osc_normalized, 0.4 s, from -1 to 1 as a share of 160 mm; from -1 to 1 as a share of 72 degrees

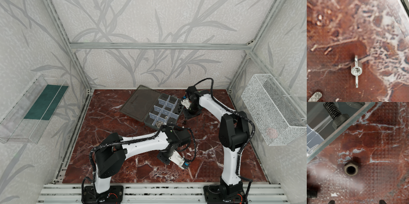R 419 -177 78, 14 5 -99, 40 -92 1, 41. L 153 -18 88, -1 -2 -100, -83 56 -1, 39. Camera -117 51 886, 63 0 -77, 0 -100 0

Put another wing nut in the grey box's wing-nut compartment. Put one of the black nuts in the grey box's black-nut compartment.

[0.002, -0.002, 0.005, -0.005, -0.003, -0.002, 0.12, 0.006, 0.007, 0.000, -0.002, 0.003, 0.001, 0.15]
